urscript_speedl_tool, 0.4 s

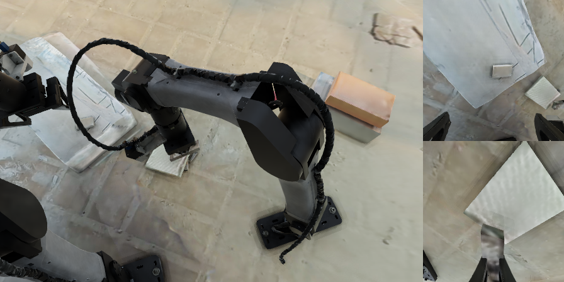R -59 623 237, 16 98 -15, -37 20 91, 14. L -332 510 271, 15 98 15, 94 -19 28, 93. Camera 697, 2 92 38, 100 -2 0

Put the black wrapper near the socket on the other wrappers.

speedl(in_tool([-0.089, 0.051, -0.003, -0.02, 0.10, 0.45]), a=5) # right
rq_move(255) # right
speedl(in_tool([-0.071, 0.107, 0.053, 0.11, -0.11, -0.41]), a=5) # left
rq_move(1) # left
